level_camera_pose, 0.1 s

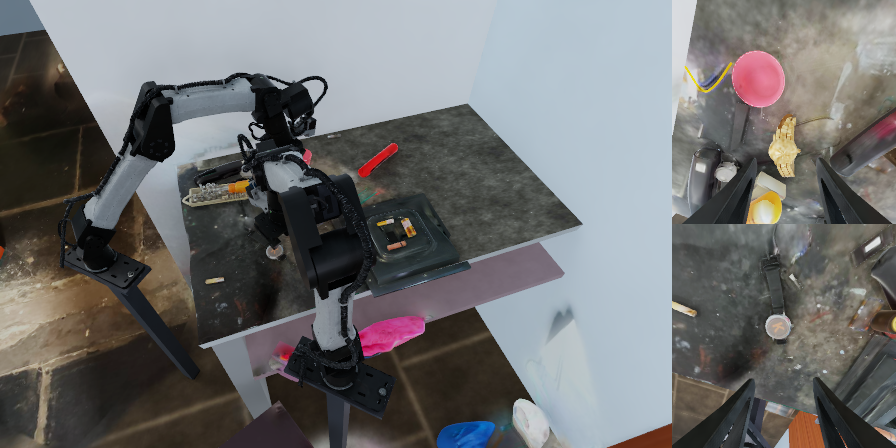R -117 709 544, -8 99 10, 72 -1 69, 60. L -133 733 821, 10 98 16, 71 4 -70, 59. Camera 806, 0 77 63, 100 0 0
R471677386492599510572499569060 L467683455510598516571504430059

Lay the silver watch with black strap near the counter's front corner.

R464684390487599510564501577060 L457667451512598515568502427060
